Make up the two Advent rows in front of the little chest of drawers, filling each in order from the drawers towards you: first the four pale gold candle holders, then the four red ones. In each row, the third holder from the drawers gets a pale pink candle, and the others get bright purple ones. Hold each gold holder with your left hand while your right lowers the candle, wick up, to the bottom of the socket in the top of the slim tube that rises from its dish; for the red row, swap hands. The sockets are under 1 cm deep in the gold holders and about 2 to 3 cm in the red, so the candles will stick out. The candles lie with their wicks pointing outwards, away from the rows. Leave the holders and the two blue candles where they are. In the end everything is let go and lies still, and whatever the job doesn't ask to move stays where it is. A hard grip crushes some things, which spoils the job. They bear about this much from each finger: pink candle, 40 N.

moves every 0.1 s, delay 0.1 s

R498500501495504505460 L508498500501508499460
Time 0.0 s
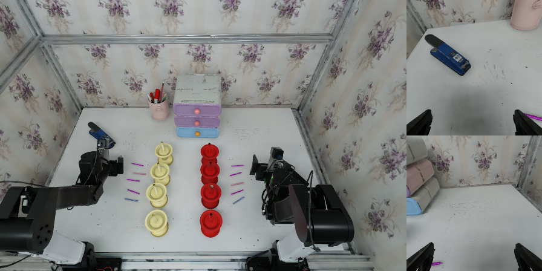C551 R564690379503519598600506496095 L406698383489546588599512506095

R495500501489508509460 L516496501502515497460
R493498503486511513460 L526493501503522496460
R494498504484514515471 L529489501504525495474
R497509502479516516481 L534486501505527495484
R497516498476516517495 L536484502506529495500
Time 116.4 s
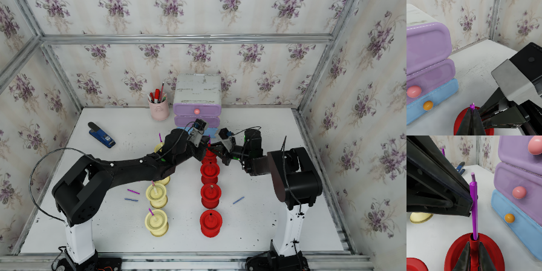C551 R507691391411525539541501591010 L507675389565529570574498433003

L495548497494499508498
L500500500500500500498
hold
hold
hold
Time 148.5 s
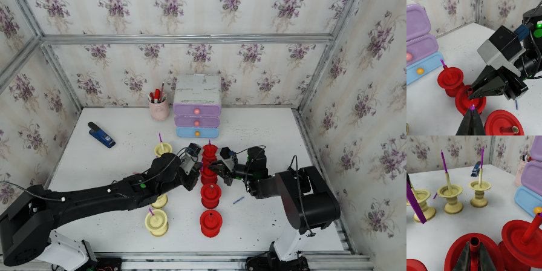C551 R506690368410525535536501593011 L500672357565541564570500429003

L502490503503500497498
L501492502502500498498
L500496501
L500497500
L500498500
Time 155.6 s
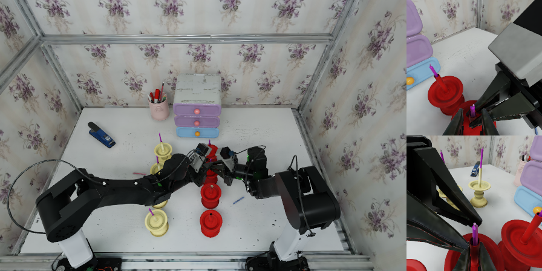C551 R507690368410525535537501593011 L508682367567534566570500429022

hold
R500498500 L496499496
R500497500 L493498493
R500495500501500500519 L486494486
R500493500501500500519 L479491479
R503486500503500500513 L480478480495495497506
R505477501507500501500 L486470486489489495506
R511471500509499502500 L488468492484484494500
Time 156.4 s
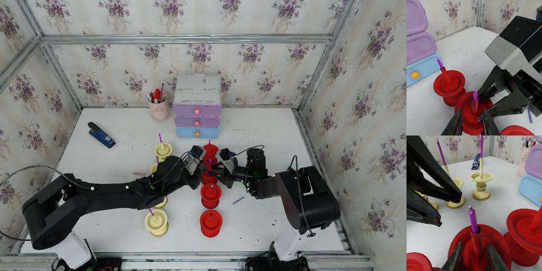C551 R507694366411530533538509592029 L503679363566535566571498430026

R516471498510499502500 L488469494480482494500
R520474495511498503500 L481471495478480494500
R520477492511496503500 L475473494477479494500
R516479491511495503500 L470476493477479495500
R513478493512494503500 L466477493477479495500
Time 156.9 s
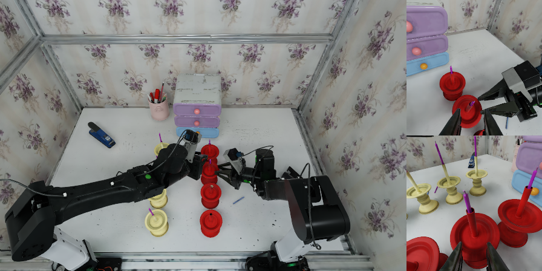C551 R515693365412531536541511590029 L501664362557543570582478447027

R512478486513492503500 L460480494476479496500
R515479480513491503500 L456483494476479496500
R512480468513489503500 L448490497476478496500
R507482461513488503500 L444496497477478496500
R498484455512487503500 L444504496477479495500
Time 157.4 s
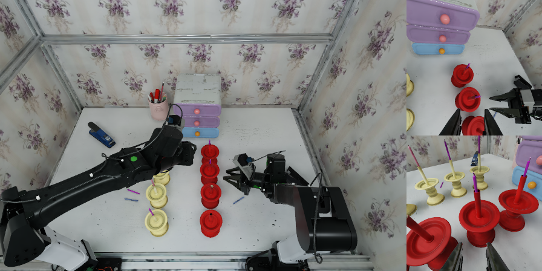C551 R522693358411531534539511592029 L490654363545557569589461475027

R494486454512488503500 L446507496477481494500
R486486463511489503500 L449511496477482493500
R479486472511489503500 L451513496477482493500
R482484486511491503500 L455516495478483492500
R489482496511494503500 L457518494478483492500
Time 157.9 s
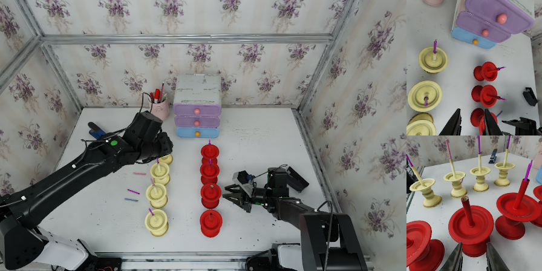C551 R519694341408530524529511595029 L470658367532572562588453510027

R496480505513498503500 L459521495479483492500
R497480506513498503500 L462524495479483492500
R497481506513498503500 L464528495478483492500
R497481506512498503500 L466534495477483492500
R497483505511498503500 L469540495476483493500
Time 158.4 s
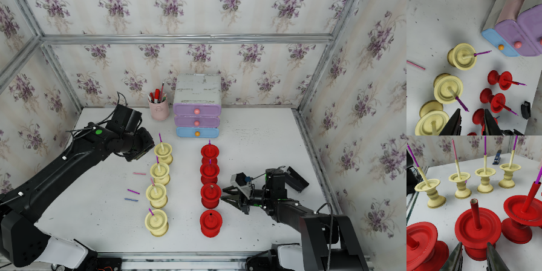C551 R518693340407529524527509596029 L454665370527582551576450541027

R497487503508498502500 L470541494475483493500
R497492501505498502500 L473543492475483493500
R498495500502498501500 L473544491475483492500
R499498500 L476543491476483492500
L477543490475483492500
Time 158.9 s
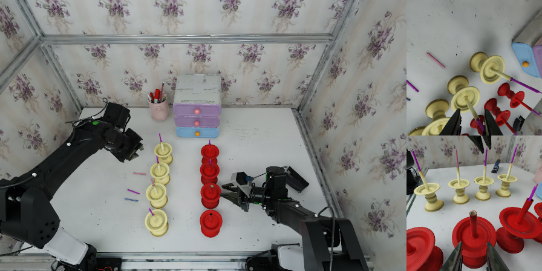C551 R517689342406525525526501597029 L442677374525590536559457568027

L481544488475482492500
L483543487474482492500
L486540487475482492500
L488538487475482493500
L492525487481487495500
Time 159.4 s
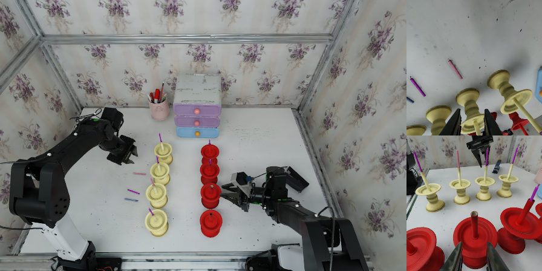C551 R517689341406525524525502597029 L433695375528595515537475590027

L495519488483488495500
L497515489485488495500
L497517489484488495500
L497516487485490496500
L498513486486491497500
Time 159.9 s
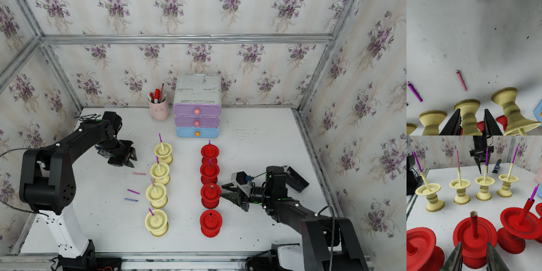C551 R517689341406525524525502597029 L432702376531595508525484595027

L499509487487492497500
L499509487487492497500
L499511486487492497500
L499511485486492497500
L499511485486492497500
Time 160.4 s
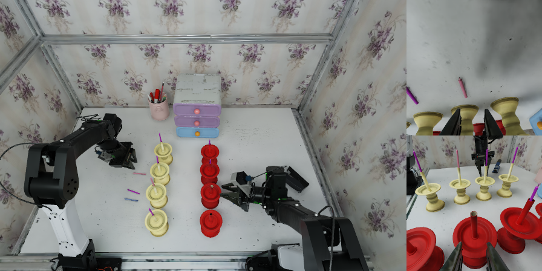C551 R517689341406525524525502597029 L431706376534594503517490598027

L499508485488493498500
L499505484490495499500
L500502484491497499500
L500502484491497499500
L500502484492498500500
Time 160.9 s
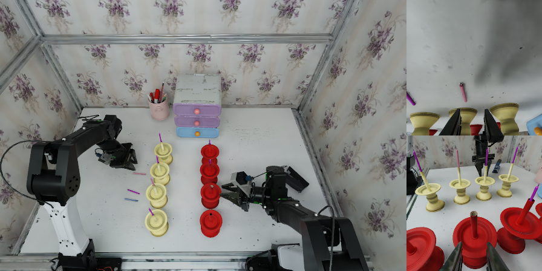C551 R517689341406525524525502597029 L431708376536593501513494599027

L499502484492498500500
L499502486492498500500
L499502488494499500500
L499502492496499500500
L500502496
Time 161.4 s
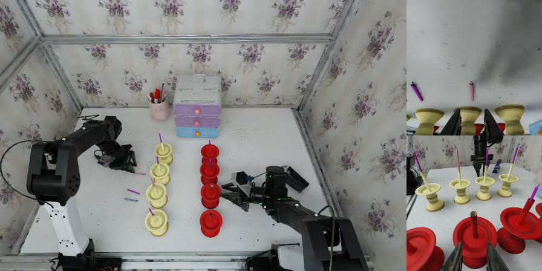C551 R517689341406525524525502597029 L431708373536593496511500599027

L500502498
L500502499
L500502499
L500502499
hold
hold
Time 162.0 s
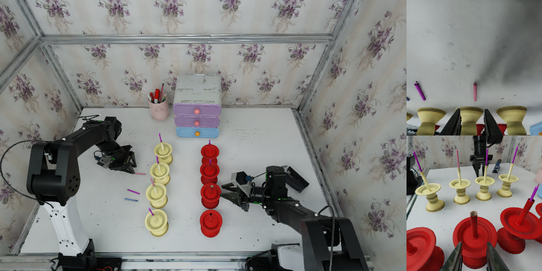C551 R517689341406525524525502597029 L431708372536593495510501599027

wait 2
L501503501
L501505501
L502507501500500499500
L503508502
L503508502501500498500
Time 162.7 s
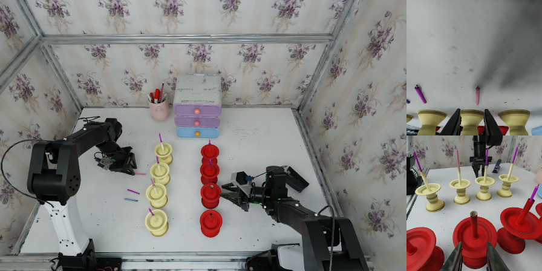C551 R517689341406525524525502597029 L431710372536593494510503599027

L503508503
L503508503
L502508504
L501506504
L501506504
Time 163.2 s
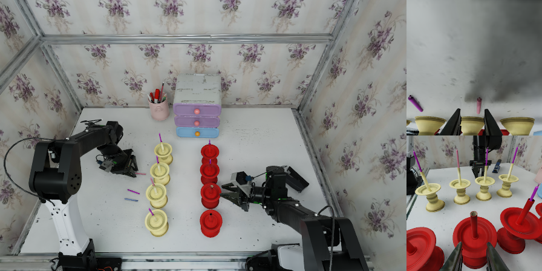C551 R517689341406525524525502597029 L432713371537593493510503599027

L501505504
L501506503
L501506503
L501507503
L500500500500500500500
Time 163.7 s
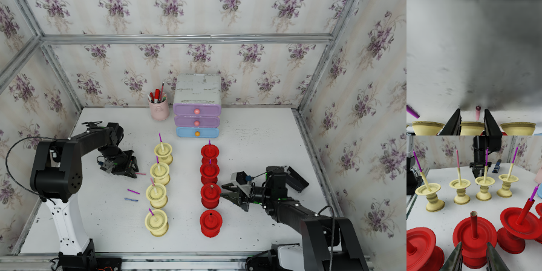C551 R517689341406525524525502597029 L432715372538592494510502599027

hold
hold
hold
L500500500500500500478
L500500500500500500478
L500500500500500500489
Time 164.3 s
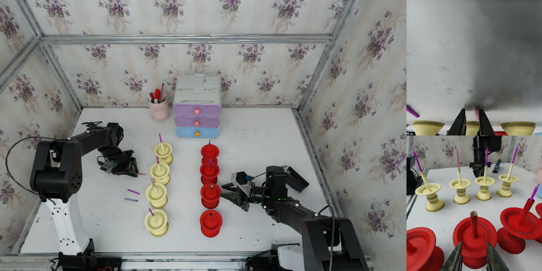C551 R517689342406525524525502597029 L432715371539592494510503599004

L499501501
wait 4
L499495501
L500488501
R497501500 L500478501506505502500
R493502501 L500468502512511504500
R489503501 L501457502518516506500
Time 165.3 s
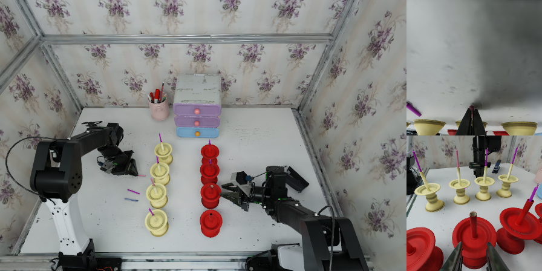C551 R517689342406525524525501597029 L432714371538592493511503599004

R488504501 L502449502522519507500
R487504502 L504447499523520507500
R487505502 L505451495521521508500
R487506501 L506453493520521508500
R488505501 L507452492521521508500
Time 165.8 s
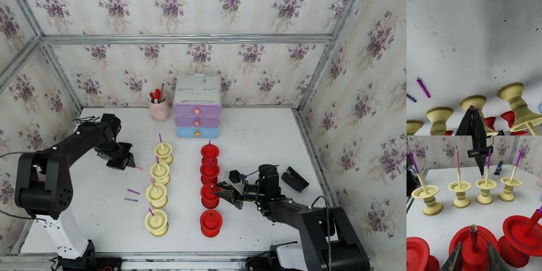C551 R511690343406525523524500597029 L432699372531594509531480593004

R489504501 L508451491521521508500
R490504501 L510449490522521508500
R494504500 L512449489522520509500
R498503500 L514449487522520509500
R500503499 L510462491517515507500
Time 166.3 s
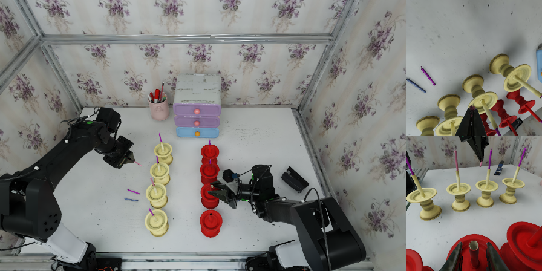C551 R507690344406525523524500597029 L437682368528593524554464576004

R500503498 L511463490517514506500
R500504497 L514462489518515507500
R500504496 L511466491516513505500
R501504496 L516462487518514505500
R501504497 L517461486519515506500
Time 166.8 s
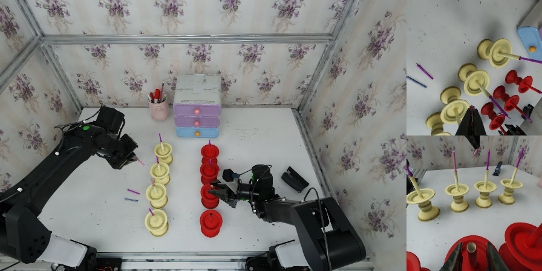C551 R507690345406525524525500597029 L442672364527590534569457559004

R500502498 L514467489517512505500
L518466486518513505500
L520466484520513505500
L516470488517511505500
R500500500500500500478 L521469486519512504500
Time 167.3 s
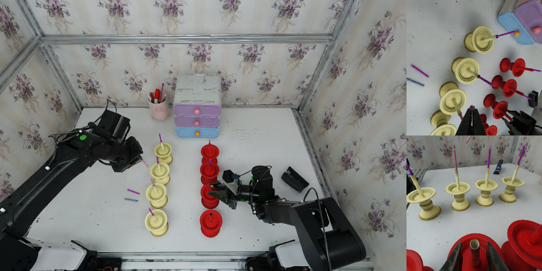C551 R507691344406525524525502597029 L450663357528586543580454539004

R500500500501500500478 L523468487521513504500
R500500500500500500489 L519471491520510503500
L523471488521512502500
L525472488523512503500
L521475491520509502500
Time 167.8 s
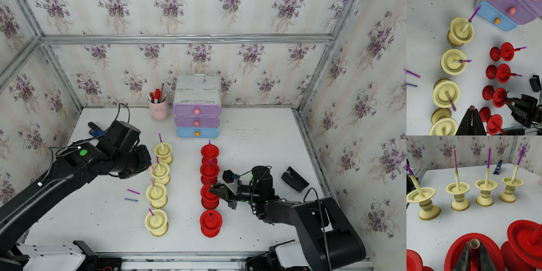C551 R507691344406525524526501597011 L459659349531581550588455518004

L525474490521511501500
L527475490523511501500
L521477493520509500500
R500501500 L526478490522511500500
R500502500 L528478492524511499500
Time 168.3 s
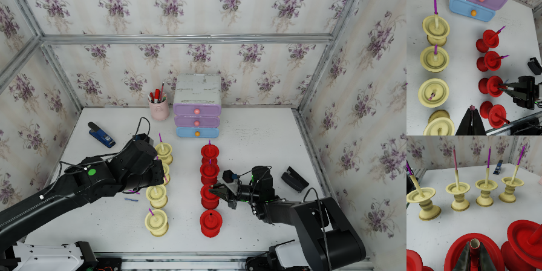C551 R507691344406525524526501597011 L470658341536574557592460494004

L523478494520509498500
L527479493521510498500
L529480495523511498500
L536489491525515500500
L539492491526517500500
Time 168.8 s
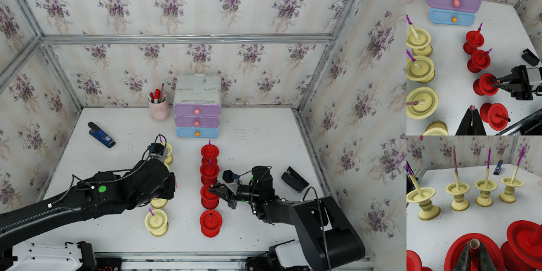C551 R507691344406525524525501597011 L482660334543565563590471469004

L538493498526516499500
R500502499 L537494501526516498500
L529487503521512496500
R500502499 L526485505520512495500
R500502499 L524482505519511494500
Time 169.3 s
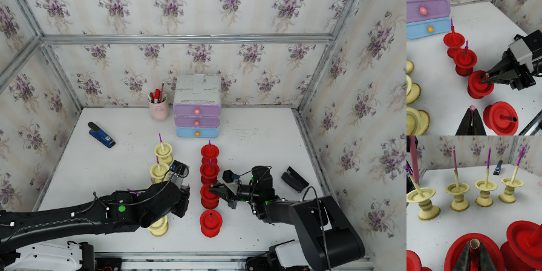C551 R507691344406525524525501597011 L491668333551556566584485448004

L523487505518511495500
L520486503514509495500
L518484503513509494500
L516482502512509493500
L515485501511509494500
